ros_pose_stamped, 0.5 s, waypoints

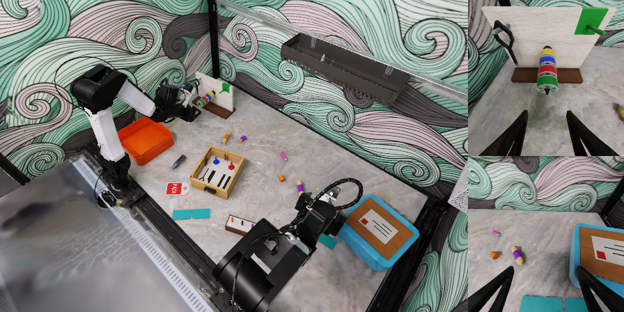R 381 -288 114, 91 13 -39, 13 -99 -4, 95. L 419 382 75, 83 13 -54, 16 -99 0, 60. Camera -96 -360 821, 46 44 -77, 69 -72 0
right_pose: {position: {x: 0.3810, y: -0.2883, z: 0.1141}, orientation: {x: -0.832, y: -0.043, z: -0.551, w: 0.051}}
right_gripper: {position: 0.0946}
left_pose: {position: {x: 0.4192, y: 0.3821, z: 0.0753}, orientation: {x: -0.875, y: -0.070, z: -0.478, w: 0.036}}
left_gripper: {position: 0.0600}

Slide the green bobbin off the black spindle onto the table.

right_pose: {position: {x: 0.3810, y: -0.2883, z: 0.1141}, orientation: {x: -0.832, y: -0.044, z: -0.551, w: 0.051}}
left_pose: {position: {x: 0.4278, y: 0.3844, z: 0.0864}, orientation: {x: -0.866, y: -0.061, z: -0.494, w: 0.039}}
left_gripper: {position: 0.0597}
